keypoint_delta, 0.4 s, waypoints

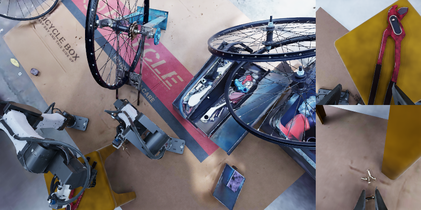R -275 971 -1, -37 63 -68, -88 -1 47, 12. L -349 706 -143, -1 84 -55, -98 11 19, 76. Camera 1013, -11 98 18, 99 11 0

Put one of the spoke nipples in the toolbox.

R564421533478545567501548578 L454528599552501472549508562
